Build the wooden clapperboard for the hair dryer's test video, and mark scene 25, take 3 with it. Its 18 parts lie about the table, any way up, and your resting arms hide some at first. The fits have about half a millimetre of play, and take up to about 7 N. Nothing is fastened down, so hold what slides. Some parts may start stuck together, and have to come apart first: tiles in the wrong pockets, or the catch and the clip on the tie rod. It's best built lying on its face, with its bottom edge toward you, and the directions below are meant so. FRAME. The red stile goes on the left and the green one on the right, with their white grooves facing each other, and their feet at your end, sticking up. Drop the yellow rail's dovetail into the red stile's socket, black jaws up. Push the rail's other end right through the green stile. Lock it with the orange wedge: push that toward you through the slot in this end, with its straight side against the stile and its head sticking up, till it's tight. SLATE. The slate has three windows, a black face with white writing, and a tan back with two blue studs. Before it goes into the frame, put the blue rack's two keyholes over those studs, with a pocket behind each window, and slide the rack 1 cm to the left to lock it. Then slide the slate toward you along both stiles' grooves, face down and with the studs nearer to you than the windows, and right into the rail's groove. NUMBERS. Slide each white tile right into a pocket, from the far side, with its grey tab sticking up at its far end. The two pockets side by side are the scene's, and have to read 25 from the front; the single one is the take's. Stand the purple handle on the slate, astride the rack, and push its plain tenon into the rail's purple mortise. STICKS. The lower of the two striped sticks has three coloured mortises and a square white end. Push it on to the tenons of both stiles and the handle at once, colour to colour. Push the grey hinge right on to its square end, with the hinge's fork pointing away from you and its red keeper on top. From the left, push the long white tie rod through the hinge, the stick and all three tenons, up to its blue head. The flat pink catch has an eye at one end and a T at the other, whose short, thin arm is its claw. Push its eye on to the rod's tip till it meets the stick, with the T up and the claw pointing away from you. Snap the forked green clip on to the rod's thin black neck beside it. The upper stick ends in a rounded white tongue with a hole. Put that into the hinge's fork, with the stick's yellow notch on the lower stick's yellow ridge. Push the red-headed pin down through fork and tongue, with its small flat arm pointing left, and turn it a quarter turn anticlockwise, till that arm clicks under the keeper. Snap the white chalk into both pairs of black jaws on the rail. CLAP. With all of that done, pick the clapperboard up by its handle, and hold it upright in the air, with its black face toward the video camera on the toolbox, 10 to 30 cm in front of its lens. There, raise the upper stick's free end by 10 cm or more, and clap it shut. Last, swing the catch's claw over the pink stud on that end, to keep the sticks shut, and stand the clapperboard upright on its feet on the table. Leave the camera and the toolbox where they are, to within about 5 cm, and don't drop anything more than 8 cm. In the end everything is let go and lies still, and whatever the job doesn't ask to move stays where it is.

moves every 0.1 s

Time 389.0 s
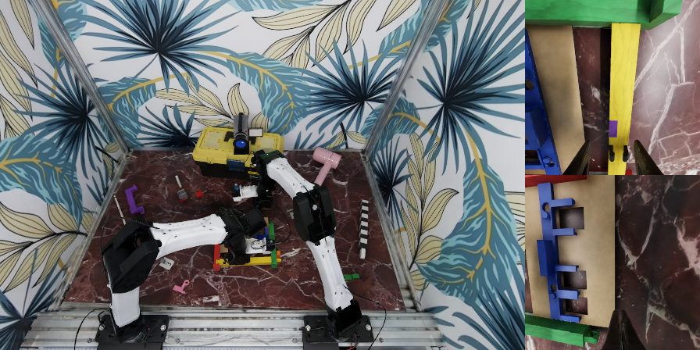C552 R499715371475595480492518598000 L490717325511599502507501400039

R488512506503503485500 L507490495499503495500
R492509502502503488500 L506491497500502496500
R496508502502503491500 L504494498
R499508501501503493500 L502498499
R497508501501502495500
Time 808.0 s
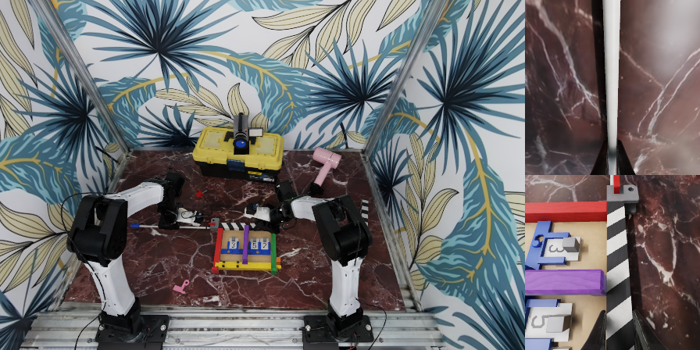C552 R498721357429570501502500600022 L424725357494600499497499400007

L481494499
L483494498
L485494498
L485494498
L486494498
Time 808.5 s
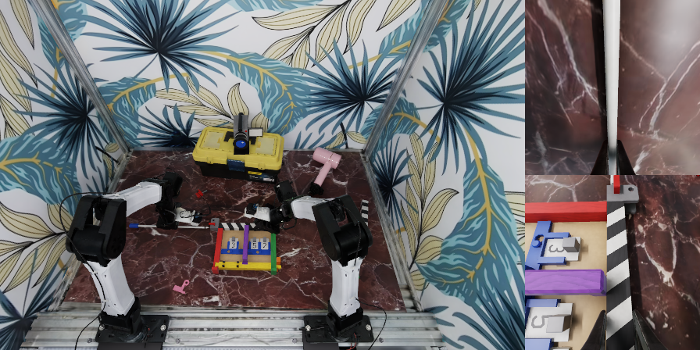C552 R498721357429570501502500600022 L422724357494600499497499400006

L486494498
L487495498501499503495
L490496497500499503495
L493498496500500504495
L494501495499500504495
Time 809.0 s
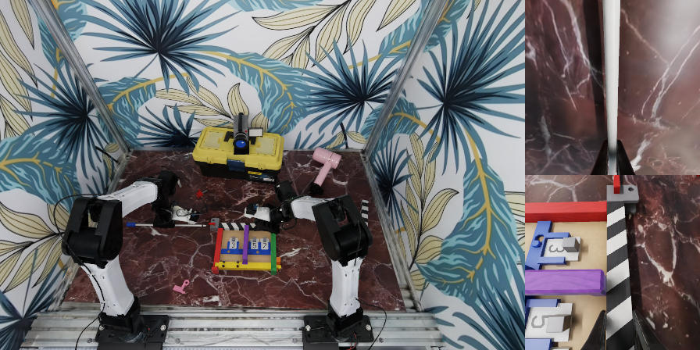C552 R498721357429570501502500600022 L420723357495600500498500400006

L495502495499500504495
L496501497
hold
hold
hold
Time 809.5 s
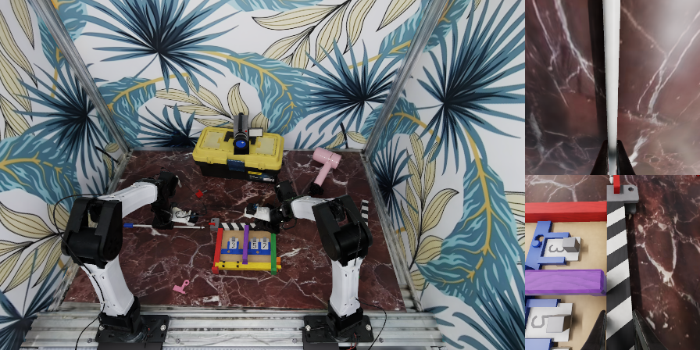C552 R498721357429570501502500600022 L419723357492600499498499400007

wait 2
L505501500500499499495
L507501500500499498495
L509502501
L511502501500499497495
L513503501500499496495
L514503502500499496495
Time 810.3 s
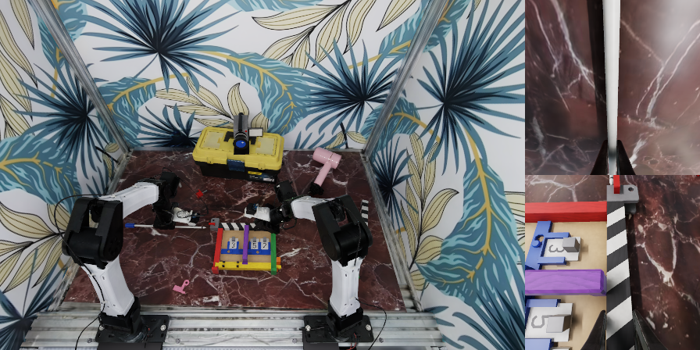C552 R498721357429570501502500600022 L420723356492600500498499400007

L511503502500499496495
L509503502500499497495
L507503502500498497495
L506503503
L506503503
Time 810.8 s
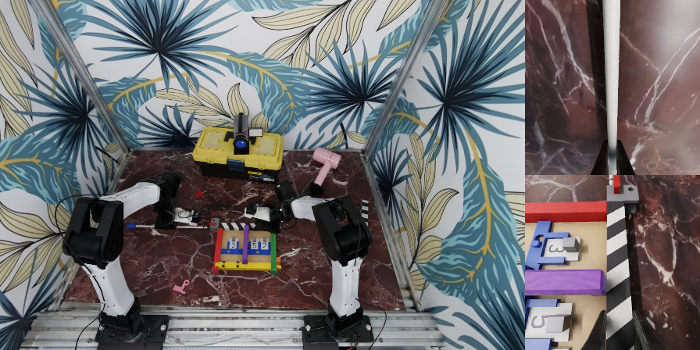C552 R498721357429570501502500600022 L422723356493600499498499400007

L506503503
L505503503
L504503503
L502502503
L501502502
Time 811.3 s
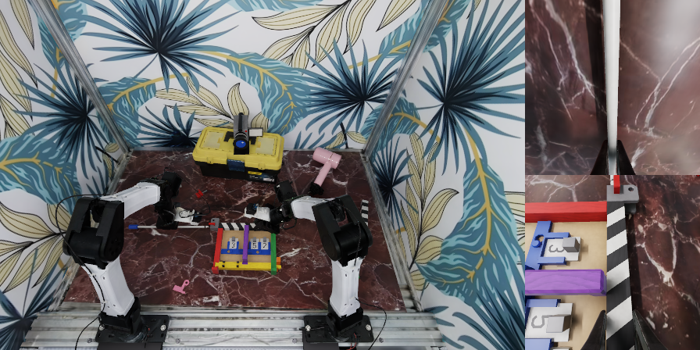C552 R498721357429570501502500600022 L423723356496600499500499400007

L500502502
L500501502
hold
hold
hold
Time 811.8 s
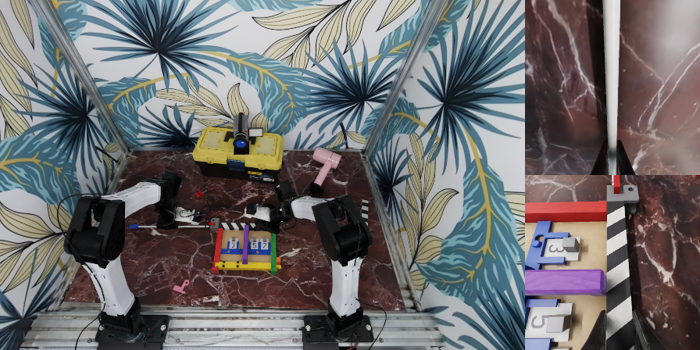C552 R498721357429570501502500600022 L423724357496600499500499400007

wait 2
L502500500
L504500500
L507500499
L507500499
L507501499
L507501499
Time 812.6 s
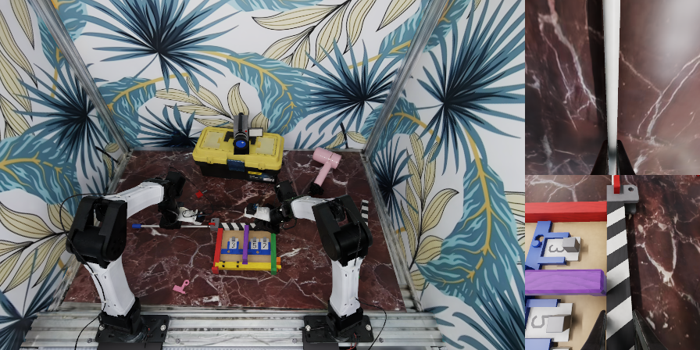C552 R498721357429570501502500600022 L426724357496600500499500400006

L504501498
L502500498
hold
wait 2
L502499499
L506499499
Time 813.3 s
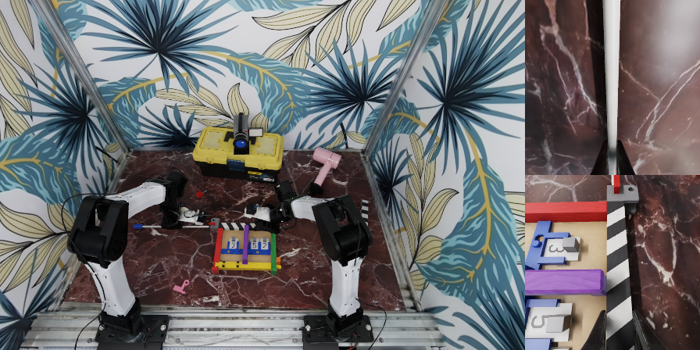C552 R498721357429570501502500600022 L427724357496600500499500400007

L509499499
L510500499
L510500500
L510500499
L512500499
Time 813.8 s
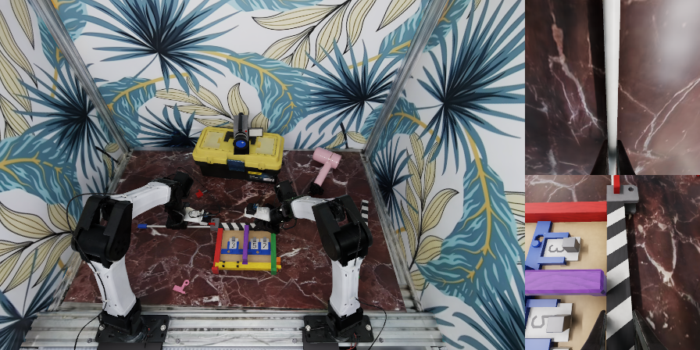C552 R498721357429570501502500600022 L431724357496600500499500400007

L513500499
L515500499
L516500499
L516500499
L517500499
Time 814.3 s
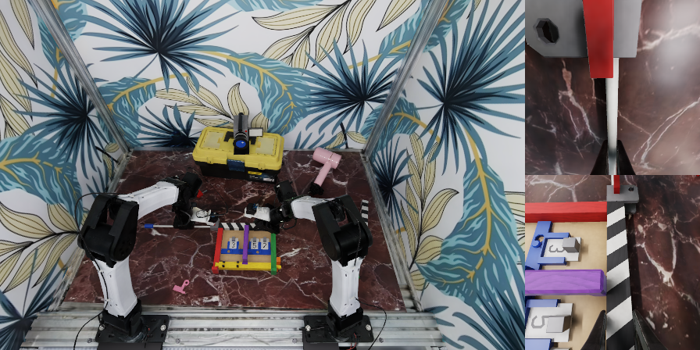C552 R498721357429570501502500600022 L438723357495600500498500400007

L517500499
L519500499
L518501499
L516501499
L513501499
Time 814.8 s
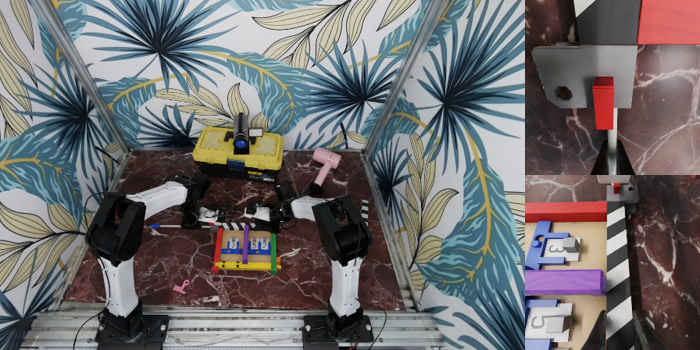C552 R498721357429570501502500600022 L444723357495600500498500400007

L509501499
L509501499
L509501499
L512501500
L513501500
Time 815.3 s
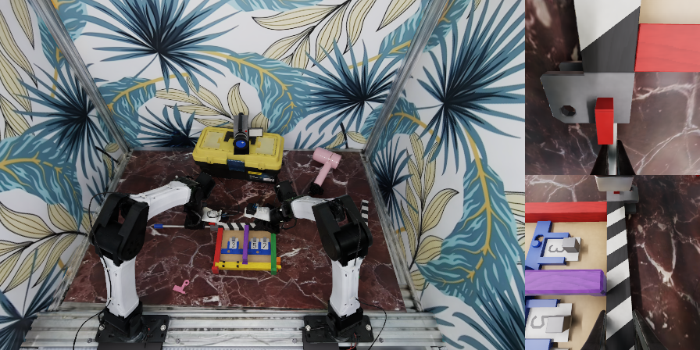C552 R498721357429570501502500600022 L447723357494600500499500400007

L510501499
L505501499
L503501499
L503501499
L503501499
L503501500
L502501500
L502501500
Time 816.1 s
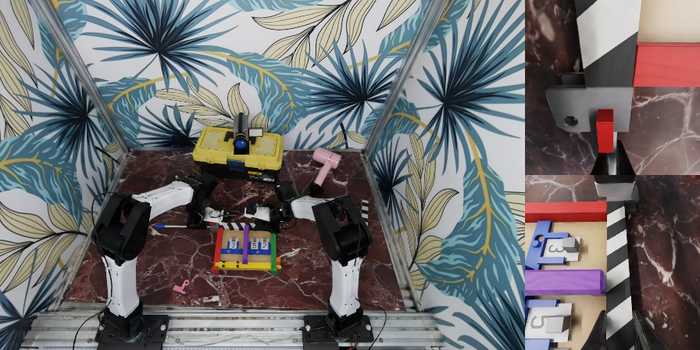C552 R498721357429570501502500600022 L448723357494600500499500400006

L502501500
L502501500
L502501499
L502501499
L502501499
L501501499
L500500499500500500495
L500500499
L500500499
L500500500500500500540
L500500499500500500540
L498498500500501501527
L494496501
L492489502501501503500
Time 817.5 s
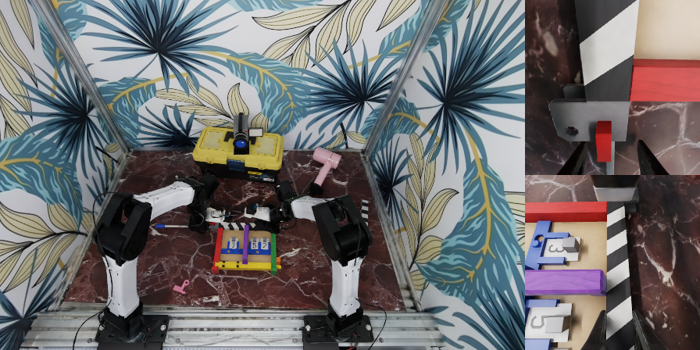C552 R498721357429570501502500600022 L450723356497600499500499400045

L493481502501501503500
L493470502501501503500
L493462501501501503500
L478465499497501498500
L462471498494502494500
